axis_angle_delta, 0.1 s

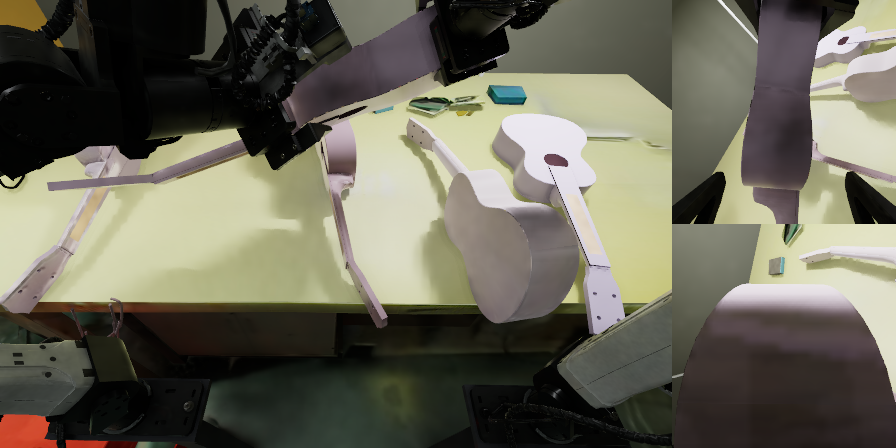R 363 -123 378, 73 15 -67, -58 -37 -73, 70. L 264 43 363, 75 -56 -36, -64 -46 -62, 93. Camera -90 -1 549, 64 1 -77, 2 -100 0

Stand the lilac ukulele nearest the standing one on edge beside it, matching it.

right position: -0.8 -0.1 -3.9; rotation: -0.32 0.93 -0.19 8.4; gripper: 3.0
left position: -0.1 0.3 -2.0; rotation: 0.95 0.30 0.00 8.5; gripper: 9.4
